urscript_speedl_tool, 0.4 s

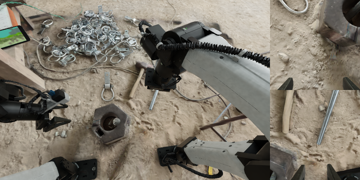R 106 385 213, 3 99 12, 99 -1 -12, 32. L -256 465 123, 59 79 17, 46 -15 -88, 71. Camera 570, 5 89 46, 100 -6 0

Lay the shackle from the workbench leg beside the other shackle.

speedl(in_tool([0.000, 0.000, 0.000, 0.00, 0.00, 0.00]), a=5) # right
rq_move(169) # right
speedl(in_tool([-0.064, -0.073, -0.035, 0.21, -0.27, -0.25]), a=5) # left
rq_move(58) # left
